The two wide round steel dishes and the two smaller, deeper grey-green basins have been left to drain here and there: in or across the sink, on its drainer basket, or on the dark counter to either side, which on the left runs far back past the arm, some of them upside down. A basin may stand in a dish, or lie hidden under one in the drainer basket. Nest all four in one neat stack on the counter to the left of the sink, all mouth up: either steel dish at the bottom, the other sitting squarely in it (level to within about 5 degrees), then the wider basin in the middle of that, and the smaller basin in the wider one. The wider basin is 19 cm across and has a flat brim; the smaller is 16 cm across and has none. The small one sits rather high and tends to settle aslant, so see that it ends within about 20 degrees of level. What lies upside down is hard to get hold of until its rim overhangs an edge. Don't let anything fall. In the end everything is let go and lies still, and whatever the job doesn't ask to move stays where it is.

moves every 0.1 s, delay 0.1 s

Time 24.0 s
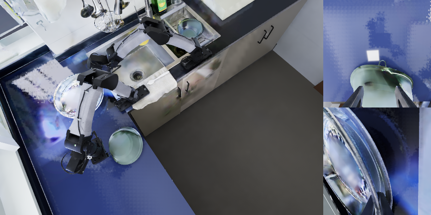C567 R393741383445579474574561529008 L416729287501600500450500586049

R506509501501500496493
R506508502501500496493
R506508502501500496493
R506508502501500496493
R506507501501500497493
R505507501501500497493
R505507502501500497493
R505507501501500497493
R505507502501500497493
R500500500500500500493
R500500500
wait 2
R501501500500500500514
R501501500500500500507
hold
R503503501
R503503501
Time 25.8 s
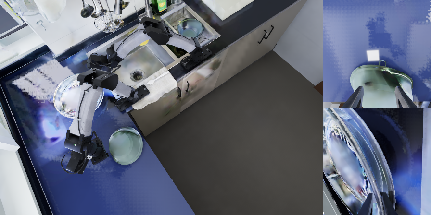C567 R392741383444578474573562529015 L416729287501600500450500586049

R503502501
R502502501
R503500501501500498500 L503507500503497495500
R503498501 L506514499505494489500
R504494502501500497508 L505522496507493485500
R505489502501500497508 L503524491507493484500
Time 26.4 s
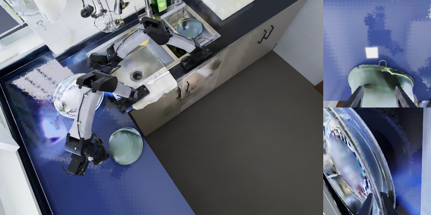C567 R392741383444578474573562529016 L418733287506600505447499585049

R508481503501500497512 L499522491506496487500
R510474504501500497508 L499521493505497489500
R516461509505498500512 L502517497503498493500
R521448513509496503509 L504514499500499496500
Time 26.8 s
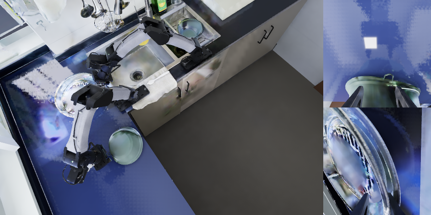C567 R394739383446580474575560530032 L418744284519597515444499583049

R526430518516492509509 L508508502
R527414519522489517505 L511507505
R529401516527484524505 L514504508498501499500
R528393514530481530500 L517499506496501500500
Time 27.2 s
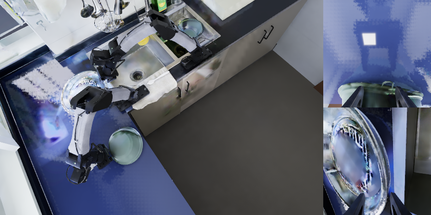C567 R405732388450585483573552545041 L420747288521596518443497582049

R532395512532480532500 L519493504495501501500
R535401512533480532500 L519490504494501501500
R537407508532480532505 L517490503494502501500
R537408505531480534505 L516491504494502501500
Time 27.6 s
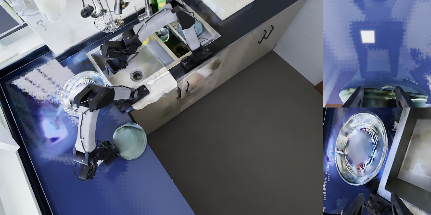C567 R421712390438578494549544575044 L426748292522596519442497581049

R537412500529480535506 L514492503495502501500
R538414497527480536500 L512492502495502501500
R536420490525479537506 L509492500495502501500
R535425485523479537500 L506493499495502501500
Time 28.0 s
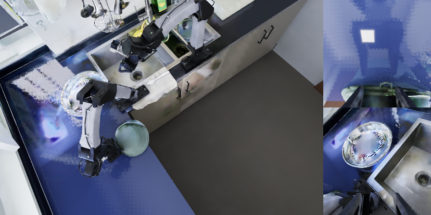C567 R440698387423563497513521597052 L431748295521596519442497581049

R532432477521479537506 L504493496495502501500
R530436471519478537500 L503493495495502501500
R527443463517478536506 L502493495495502500500
R525447457516478536500 L502493495495502500500
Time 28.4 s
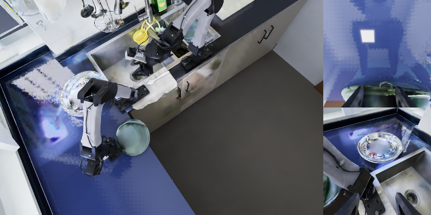C567 R454694377413548486480492598059 L431748296521596519442497581049

R521453451515479535506 L502493495495502500500
R520458448514480535505 L501493495496501501500
R516466446514481534506 L500496496
R513476443515482532500
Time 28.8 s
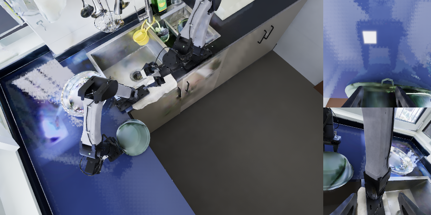C567 R464695362411535471459465584065 L432746295521596516443499582049

R510485444516484532505
R509487444516485532500
R507492448516486532505
R505494452515487532500
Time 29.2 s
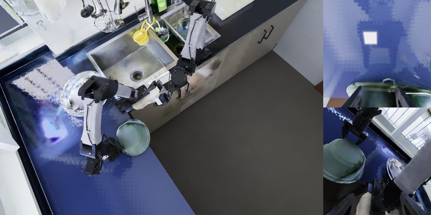C567 R470708343413528460452432555071 L432746294521597515443500582049

R501500458515489533505
R500505461515490533500
R497512468516491532505
R495515472515492532500
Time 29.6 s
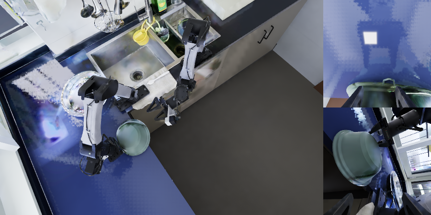C567 R472728331415524454464409519077 L432746294521597515443500582049

R491510477510493528500
R490506478506494525500
R490492479498495519500
R489484480493497514500
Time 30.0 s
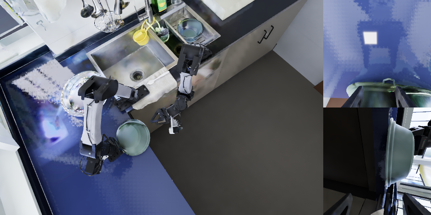C567 R472751330415524454481403485079 L432746294521597515443500582049

R490470482488498510500
R491462482485499508500
R491458483483499507500
R491459483483499506500
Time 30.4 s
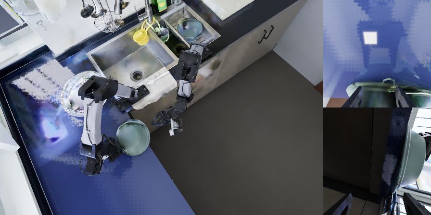C567 R472756329414523454486403479079 L432746294521597515443500582049

R492460483483499506500
R492461483484499506500
R493464486485499506500
R495471491488499504500
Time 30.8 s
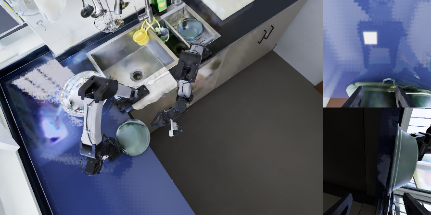C567 R471752327414518452488402484079 L432746294521597515443500582049

R496478495491500503500
R497484497494500502500
R498487498496500501500
R499490498
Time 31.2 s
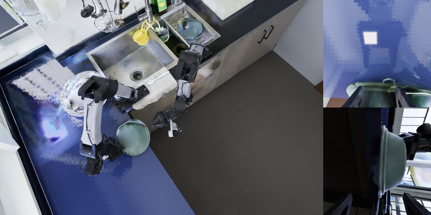C567 R471748325414513451490401491079 L432746294521597515443500582049

R499492499
R499495499
R500498500
hold
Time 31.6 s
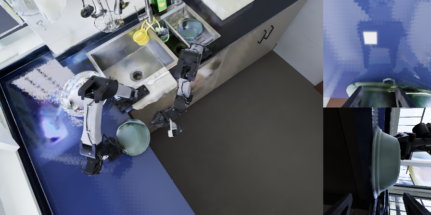C567 R470745325414511450491401493079 L432746294521597515443500582049

R500502501
R500502501
R501502501
R500502501
R500503501
R500503501
R500503501
R500503501
R501503501
R501503501 L496492503503499499500
R501503501 L492484505506498498500
R495505498502500499500 L484468500507499497500
R490506496503501499500 L478459498508499497500
R481504493 L470457499506504497500
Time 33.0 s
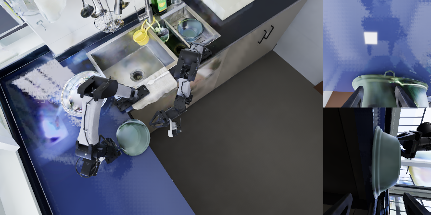C567 R470746325414512450490401492079 L429739291521597514442501582049

R476501489501502500500 L467460504506508496500
R477497489500502501495 L463471525506517494500
R480496490501502501495 L460482541506525492500
R488495493502501502483 L461491562508531491500
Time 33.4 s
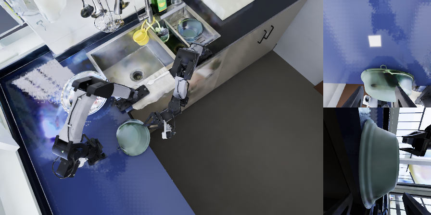C567 R462743322412511453491401494076 L416726289523597509453503588049

R492492494502500502486 L465490572506534491500
R496491495501500502487 L472488577504536493500
R497488495500500503493 L477489577503537494500
R498487495499500503460 L484493578504537494500
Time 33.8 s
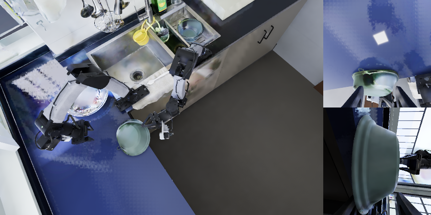C567 R460742322412511454491401493057 L400725311530595503488501599049

R498488495499500503460 L488495578504537495500
R498489495499500502463 L496497579504537495505
R498490495499500502482 L501497580504537496505
R498491496499500502486 L508498581505537497500
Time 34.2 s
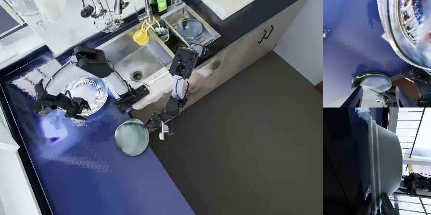C567 R460740321412510454492401494014 L392723341530595490535499594053

R499496497500500502487 L514499581506536497500
R499499498501500501487 L523500579507536497500
R500500499501500501488 L529501578507536497500
R499496500502500500490 L538501574507535497500
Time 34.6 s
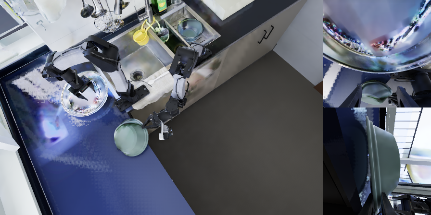C567 R459739321412509454493400495013 L394723364524595482569497572053

R499491500504500499490 L542502571507535497500
R498479499503500499490 L547502565507534497500
R497470499 L550502561507534497500
R497470500500500500490 L552502557507534497506
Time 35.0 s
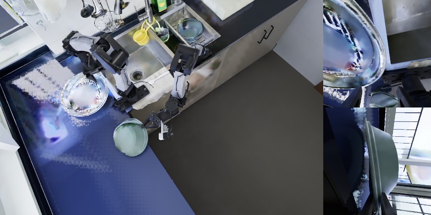C567 R459735320412510454493400493012 L405723388514597479594494533053

R497474500499500500490 L553503556508534498506
R498484500 L554503556509534498500
R499490500 L554503558510534499500
R500492499 L556502561511533500500
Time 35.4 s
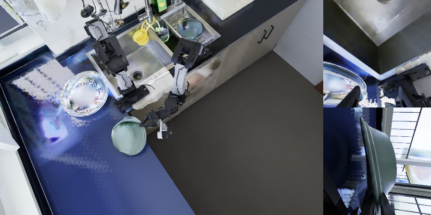C567 R458729320412510454493401492011 L422724406506598480599492488058

R500491499497500501490 L556501566512532500500
R500490499496500501490 L558501569513530499500
R499489499496500501490 L559502568514529499500
R499489499496500501490 L562504566514526498500
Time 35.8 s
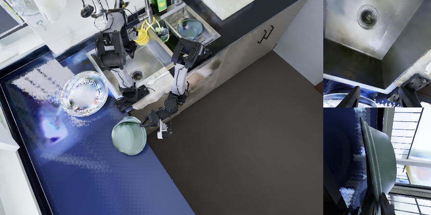C567 R458729320412511454492401491011 L442724427498599490584497447058

R500490499496500501490 L564505564514525498500
R500492499497500501490 L566507563514524497505
R499495499 L569508562514524497505
R500496499 L571510559515523497500
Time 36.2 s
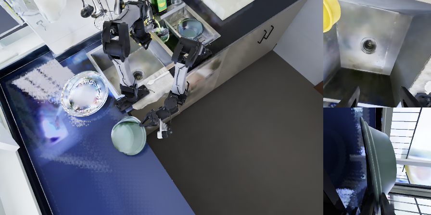C567 R458728320412510454493401492011 L463725444498600501567502426063

R500496499 L573511556515523497500
R500496499 L575514552515522497500
R500497499 L576515551515522496500
R500498499 L578517548515521496500
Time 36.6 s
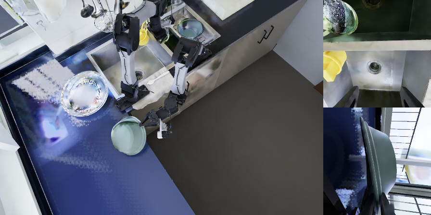C567 R458727320412510454493401492011 L483729456502599510551508415063

R500498500 L579518545516520496500
L582520540516520495500
L583522536515520495500
L581524530514518494500
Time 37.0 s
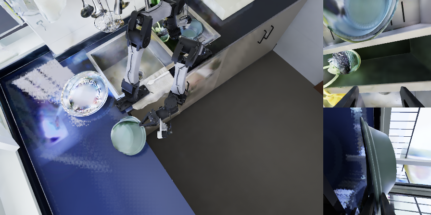C567 R458727320412509454493400493011 L506735467509598520534516407063

L578525526514517494500
L561521518511513496500
L548517514509510497500
L530509512507506497500
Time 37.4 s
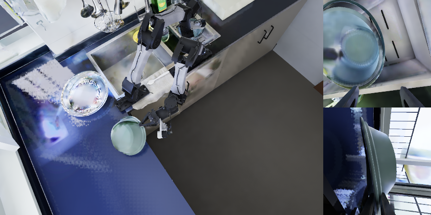C567 R458727320412509454493400493011 L526743471516595525520522404063

L518505512506504498500
L513503511505503498500
L512504510505503498500
L511505509504502499500
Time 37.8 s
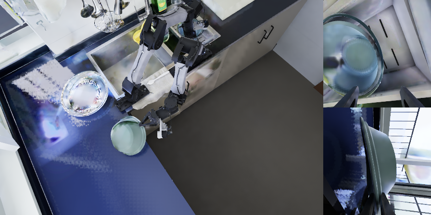C567 R458727320412509454493400494011 L530743472518595526518523404063

L511506509504502499500
L510505507504502499500
L507503504503501499500
L505500502
